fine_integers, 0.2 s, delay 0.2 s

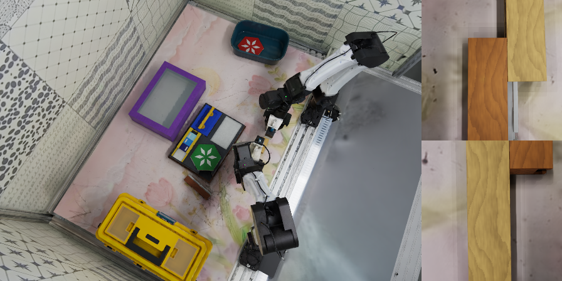R 132 -118 15, 0 41 -91, 100 2 1, 23. L 149 40 19, 0 -50 -87, -100 -2 1, 30. Camera 158 376 1189, 14 -28 -95, -89 -45 0
13158,-11791,1519,-19620,-20138,-4391,2320,14894,3951,1887,19456,-19094,5053,2956

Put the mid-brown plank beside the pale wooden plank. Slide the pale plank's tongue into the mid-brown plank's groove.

13386,-11708,1623,-19677,-20197,-4474,1900,14912,3936,1895,19452,-19092,5045,0
